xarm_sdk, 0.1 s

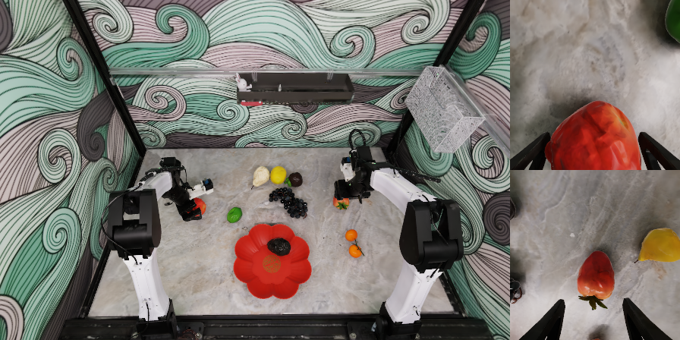R 435 -271 87, 34 3 -94, 9 -100 0, 63. L 414 286 32, 16 -29 -94, -89 -46 -1, 93. Camera -119 59 883, 64 0 -76, 0 -100 0
right.set_servo_cartesian([434.9, -270.9, 87.4, 180.0, -20.1, 4.9])
right.set_gripper_position(574)
left.set_servo_cartesian([414.1, 285.9, 32.1, -179.2, -19.4, -62.7])
left.set_gripper_position(845)

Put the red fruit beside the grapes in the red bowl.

right.set_servo_cartesian([433.0, -270.7, 85.4, 180.2, -19.5, 4.8])
right.set_gripper_position(760)
left.set_servo_cartesian([414.1, 285.8, 32.1, -179.2, -19.5, -62.7])
left.set_gripper_position(480)
